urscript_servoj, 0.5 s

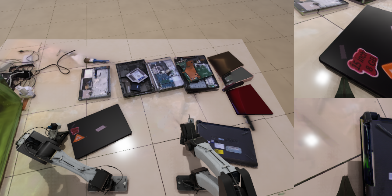R joints 15 64 24 -23 22 17, 242 -231 51, 50 -25 -83, -18 -97 18, 0. L joints 67 147 105 -76 59 114, 285 527 13, 69 -57 -45, -58 -81 13, 0. Camera -99 30 948, 57 -1 -82, -1 -100 0
servoj([0.2580, 1.1181, 0.4115, -0.3957, 0.3784, 0.2971]) # right
rq_move(255) # right
servoj([1.1640, 2.5695, 1.8254, -1.3293, 1.0321, 1.9939]) # left
rq_move(255) # left

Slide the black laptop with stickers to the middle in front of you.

servoj([1.0830, 2.4885, 1.6520, -1.2967, 1.0054, 1.9922]) # left
